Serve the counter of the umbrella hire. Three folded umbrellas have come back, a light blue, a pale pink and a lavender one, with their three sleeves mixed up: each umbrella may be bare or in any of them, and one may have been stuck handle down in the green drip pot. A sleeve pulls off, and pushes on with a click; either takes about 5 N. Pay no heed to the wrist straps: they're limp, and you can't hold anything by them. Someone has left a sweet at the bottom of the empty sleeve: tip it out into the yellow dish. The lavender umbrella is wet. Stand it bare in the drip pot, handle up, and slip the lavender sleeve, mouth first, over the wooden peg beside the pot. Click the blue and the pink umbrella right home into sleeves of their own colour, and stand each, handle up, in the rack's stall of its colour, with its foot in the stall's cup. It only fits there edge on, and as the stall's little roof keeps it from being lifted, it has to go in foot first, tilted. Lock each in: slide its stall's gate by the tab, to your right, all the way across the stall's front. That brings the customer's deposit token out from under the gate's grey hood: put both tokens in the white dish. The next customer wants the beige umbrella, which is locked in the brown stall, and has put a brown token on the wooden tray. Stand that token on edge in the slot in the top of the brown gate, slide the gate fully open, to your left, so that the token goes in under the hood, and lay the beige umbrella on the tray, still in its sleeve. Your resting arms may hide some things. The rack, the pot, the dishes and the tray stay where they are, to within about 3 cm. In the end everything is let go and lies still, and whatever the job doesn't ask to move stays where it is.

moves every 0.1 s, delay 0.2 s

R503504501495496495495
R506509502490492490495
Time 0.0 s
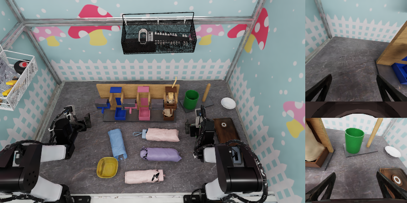C552 R559702377503538593599483503096 L403696383495534594599492508096

R509511502484487485500
R507511501481482483500
R501512495477474482500
R496513488473468482500
R487511481471462484500
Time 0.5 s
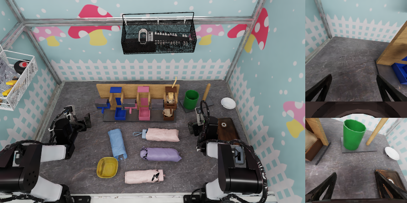C552 R563704379501550587595471515092 L403696383495534594599492508096

R479508476470458487500
R469504469470455491500
R462502463469453495500
R456499456468453498500
R452495450468452501500
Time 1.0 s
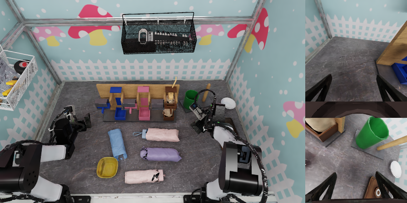C552 R561701379482573566571464560092 L403696383495534594599492508096

R452488446471455504500
R455483444474458507500
R461480444476464508500
R465477447478468510500
R473484456482477509500
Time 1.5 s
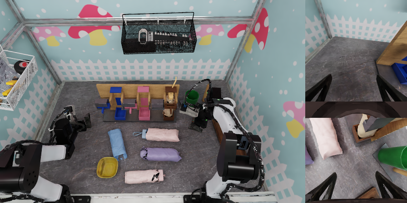C552 R548694370461587529528482594092 L403696383495534594599492508096

R482491465486486507500
R488497473489493506500
R490498480491496505500
R491498485493497505500
R491498487493498505500
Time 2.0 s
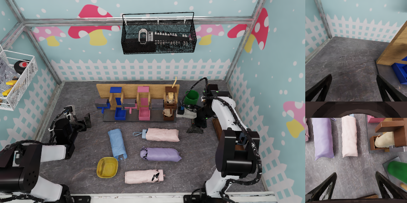C552 R543690362453588509508494600092 L403696383495534594599492508096

R491498488493498505500
R491498488494498505500
R492497488494498505500
R492497489494499505500
R492497489494499504500
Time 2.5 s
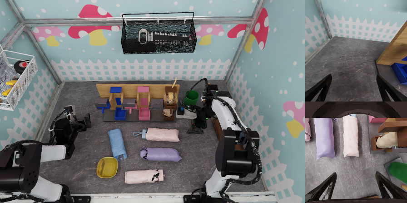C552 R543690362453588508507495600092 L403696383495534594599492508096

R492497489494499504500
R492497488494499504500
R492497489494499504500
R492497489494499504500
R492497489494499504500
R492497489494499504500
R492497489494499504500
R493497490495499504500
R495498492496499503500
R497499495497500502500
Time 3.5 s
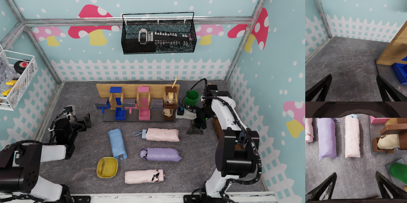C552 R542690360452587506506497600092 L403696383495534594599492508096

R498500497
R499500498
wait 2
R491512498
R483525498
R477537497
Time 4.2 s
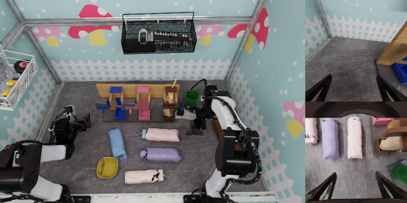C552 R541689359450587503506499600092 L403696383495534594599492508096

R483531499
R485531505501503500500
R485531508502503500500
R483535505502503500500
R487529504501503500500
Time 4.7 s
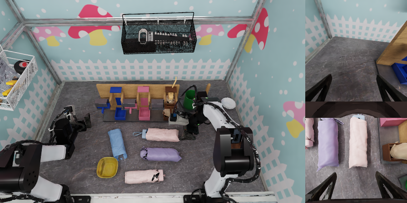C552 R533700357450586500503501600092 L403696383495534594599492508096

R490523506502503500500
R492519508503503500500
R492520505502503500500
R493519503
R495516503
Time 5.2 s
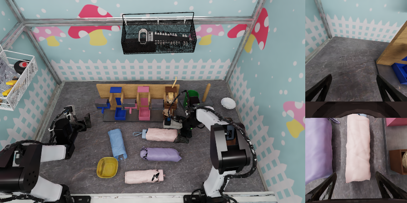C552 R527709358449586501503501600092 L403696383495534594599492508096

R496514502
R497513501
R497514500
R497514500
R498512500
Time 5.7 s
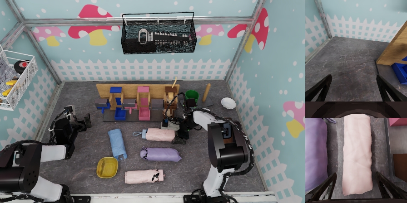C552 R525713358449586502504500600092 L403696383495534594599492508096

R500509500
R501507499
R502507498
R502507498
R502506497
